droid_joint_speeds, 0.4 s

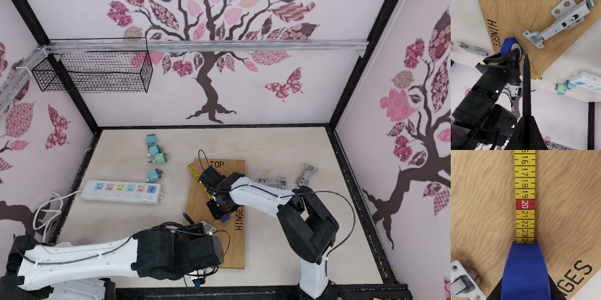R joints 44 107 74 -44 3 14, 283 -39 48, 19 11 -97, 51 -86 0, 30. L joints -82 80 72 -63 -42 93, 153 34 206, 70 -12 -71, -10 96 -27, 8. Camera -118 -52 883, 63 0 -77, -2 -100 -1

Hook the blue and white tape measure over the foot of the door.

[0.00, 0.00, 0.00, 0.00, 0.00, 0.00, 1.00, 0.00, 0.00, 0.00, 0.00, 0.00, 0.00, 1.00]
